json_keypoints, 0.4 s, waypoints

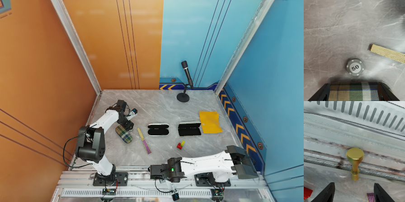R 19 -23 69, 17 5 -98, -29 96 0, 57. L 330 232 75, 19 -19 -96, -70 -71 0, 68. Camera -133 54 880, 65 1 -76, 0 -100 0
{"right": {"points": [-0.7, -29.7, 187.5, 30.1, -60.0, 69.2, 8.2, 13.4, 69.5]}, "left": {"points": [306.7, 253.9, 190.2, 298.8, 200.5, 74.4, 360.8, 262.9, 74.7]}}

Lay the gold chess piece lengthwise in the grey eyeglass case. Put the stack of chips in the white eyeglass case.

{"right": {"points": [3.7, -27.5, 134.1, 34.4, -56.7, 15.5, 13.1, 17.0, 16.6]}, "left": {"points": [310.1, 250.6, 131.6, 301.3, 197.3, 15.9, 363.0, 259.0, 15.7]}}
